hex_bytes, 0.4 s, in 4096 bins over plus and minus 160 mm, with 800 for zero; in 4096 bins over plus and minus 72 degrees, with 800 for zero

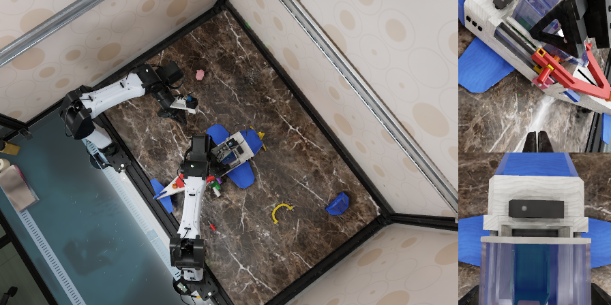R -30 1206 170, 40 88 26, 55 0 -84, 81. L -167 1160 290, 45 67 -58, -38 -44 -81, 2. Camera 1346, 0 99 15, 100 0 0

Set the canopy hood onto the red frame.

7AD7FE8087FE7FC7FE2E4800800800800800800FC1
